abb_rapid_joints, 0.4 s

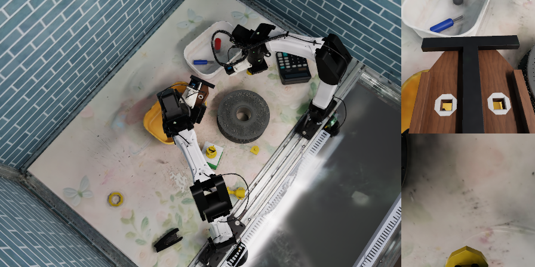R joints 5 99 73 -64 0 -54, 306 -276 84, -1 1 -100, 86 -51 -1, 7. L joints -28 111 91 -34 32 39, 387 -11 163, 18 -70 -69, -98 -21 -4, 84. Camera 72 344 1417, 17 -21 -96, -79 -62 0
T_ROB_R: MoveAbsJ [5.2,98.8,72.8,-64.0,-0.1,-53.8], vmax, fine, tool0;
T_ROB_R: g_MoveTo 7.4;
T_ROB_L: MoveAbsJ [-28.4,111.1,90.8,-34.1,31.7,39.2], vmax, fine, tool0;
T_ROB_L: g_MoveTo 83.9;

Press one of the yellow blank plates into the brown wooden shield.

T_ROB_R: MoveAbsJ [12.2,93.9,74.6,-71.3,0.2,-21.8], vmax, fine, tool0;
T_ROB_R: g_MoveTo 0.0;
T_ROB_L: g_MoveTo 42.6;
